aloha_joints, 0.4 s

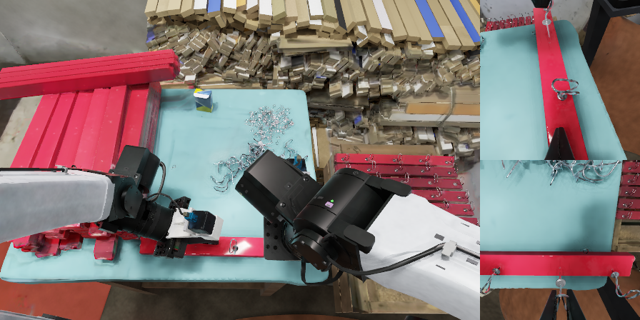R joints 47 76 47 -54 7 47, 172 -77 82, 17 0 -99, -1 -100 0, 12. L joints -10 95 32 -26 53 91, 181 61 29, -13 -79 -60, -98 19 -3, 0. Camera 56 5 569, 48 1 -88, 1 -100 0
[-0.178, 1.665, 0.550, -0.445, 0.929, 1.593, 0.00, 0.817, 1.332, 0.814, -0.934, 0.126, 0.820, 0.12]

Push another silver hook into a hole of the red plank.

[-0.179, 1.663, 0.544, -0.447, 0.912, 1.586, 0.00, 0.815, 1.350, 0.809, -0.921, 0.125, 0.818, 0.00]
